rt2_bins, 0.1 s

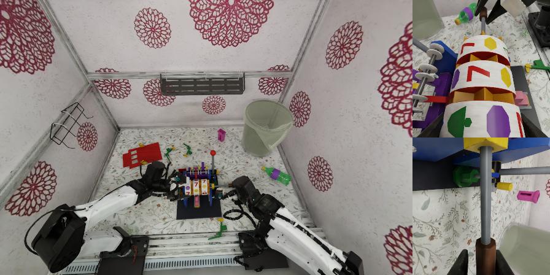R 211 -199 145, 69 17 -70, 71 1 70, 29. L 209 26 147, 10 -86 -51, -99 -2 -16, 72. Camera -116 -46 884, 65 -3 -76, -4 -100 0

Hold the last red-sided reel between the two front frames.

0 128 128 128 128 128 128 191 128 128 128 128 128 128 174
